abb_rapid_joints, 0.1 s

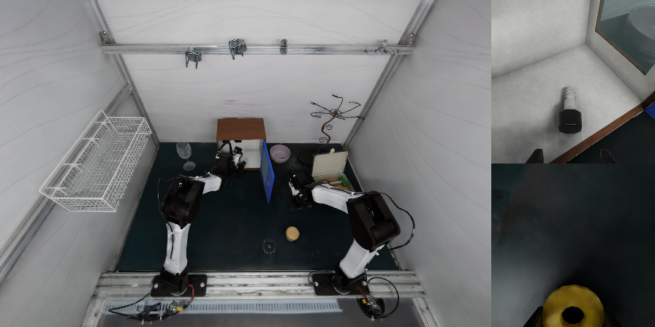R joints 22 101 57 -30 3 13, 333 -182 16, 28 5 -96, 15 -99 -1, 43. L joints -21 122 74 17 7 4, 532 82 79, 76 -42 -50, -48 -88 0, 42. Camera -130 65 883, 64 -1 -77, -1 -100 1
T_ROB_R: MoveAbsJ [21.6,101.0,56.7,-30.0,2.6,12.7], vmax, fine, tool0;
T_ROB_R: g_MoveTo 43.5;
T_ROB_L: MoveAbsJ [-21.2,122.0,74.2,17.1,6.8,4.5], vmax, fine, tool0;
T_ROB_L: g_MoveTo 42.5;

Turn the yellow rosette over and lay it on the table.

T_ROB_R: MoveAbsJ [21.8,101.1,56.1,-29.1,3.5,12.1], vmax, fine, tool0;
T_ROB_R: g_MoveTo 57.8;
T_ROB_L: MoveAbsJ [-21.1,123.0,74.6,16.8,6.7,4.4], vmax, fine, tool0;
T_ROB_L: g_MoveTo 41.6;
